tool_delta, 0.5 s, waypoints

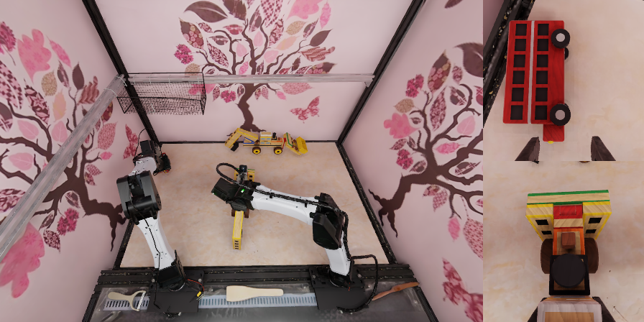R 4 731 440, 7 70 71, 99 1 -11, 31. L -410 815 634, -8 82 56, 95 -11 30, 39. Camera 887, 0 77 63, 100 0 0

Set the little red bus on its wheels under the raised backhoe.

R501499498500500499487 L479493507500492499499
